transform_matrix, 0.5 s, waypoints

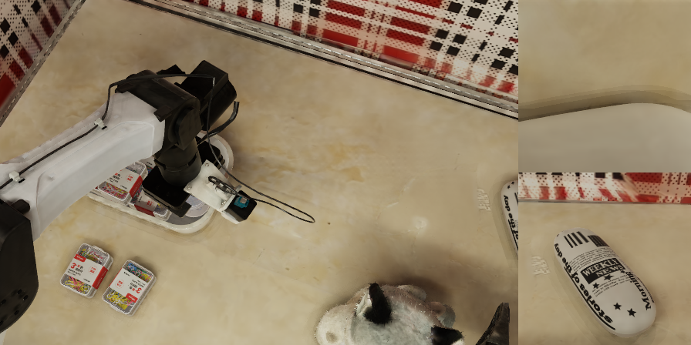R 378 -303 110, 98 -4 -22, -3 -100 5, 90. L 413 200 42, -2 -3 -100, -98 21 1, 54. Camera 169 -13 787, 38 16 -91, 36 -93 -1
right matrix: 0.218 -0.029 0.975 0.378 0.038 -0.999 -0.039 -0.303 0.975 0.045 -0.217 0.110; gripper: 0.090
left matrix: -0.213 -0.977 -0.019 0.413 -0.977 0.214 -0.026 0.200 0.029 0.013 -0.999 0.042; gripper: 0.054

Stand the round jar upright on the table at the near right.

right matrix: 0.218 -0.029 0.976 0.378 0.038 -0.999 -0.038 -0.303 0.975 0.045 -0.216 0.110
left matrix: -0.196 -0.980 -0.028 0.401 -0.979 0.197 -0.051 0.198 0.055 0.017 -0.998 0.132; gripper: 0.034
